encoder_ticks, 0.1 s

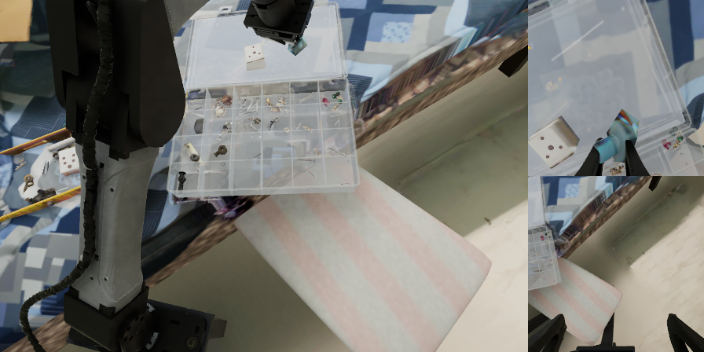R joints -12 77 98 -83 -6 -10, 278 -273 325, 47 0 -88, -1 -100 -1, 93. L joints -13 137 122 -58 5 -3, 519 93 87, 27 -15 -95, -21 -97 9, 22. Camera 54 -6 559, 37 17 -91, 20 -97 -10
1914,2926,3166,1099,1984,1932,93,1899,3603,3441,1384,2102,2015,22

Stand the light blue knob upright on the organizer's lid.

1914,2926,3166,1099,1984,1932,93,1896,3629,3433,1418,2079,2001,18
